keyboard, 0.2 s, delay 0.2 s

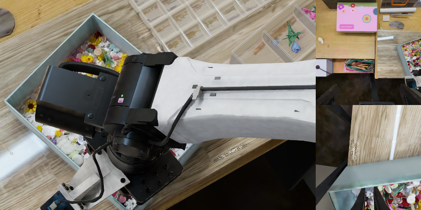R -41 803 174, -12 99 -10, -64 0 77, 14. L -284 531 86, -24 89 39, 86 1 51, 95. Camera 844, 0 95 31, 100 0 0

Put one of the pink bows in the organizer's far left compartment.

R> s1 x1
